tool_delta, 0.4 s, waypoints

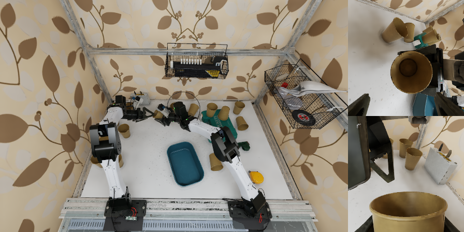R -103 764 622, -86 33 40, 36 -18 92, 64. L -159 737 598, 83 47 30, 56 -75 -35, 94. Camera 883, 0 78 63, 100 0 0

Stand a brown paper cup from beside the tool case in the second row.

R497500499500499501494 L500500500501500501501
